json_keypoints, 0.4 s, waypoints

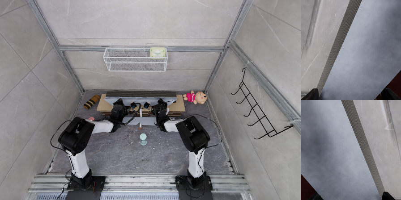R 490 -122 130, 96 1 -27, 25 -39 88, 71. L 489 146 133, 96 0 -27, -25 -39 -89, 72. Camera -125 -53 888, 65 -1 -76, 0 -100 0
{"right": {"points": [374.3, -122.7, 162.3, 478.7, -103.7, 90.1, 501.2, -139.7, 170.7]}, "left": {"points": [373.2, 146.8, 164.9, 477.3, 128.1, 91.9, 500.3, 164.2, 173.4]}}

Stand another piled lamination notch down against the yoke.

{"right": {"points": [372.7, -122.9, 156.4, 484.1, -104.8, 95.9, 497.7, -143.8, 174.8]}, "left": {"points": [375.1, 145.4, 156.9, 485.5, 126.1, 95.4, 500.4, 164.3, 174.0]}}
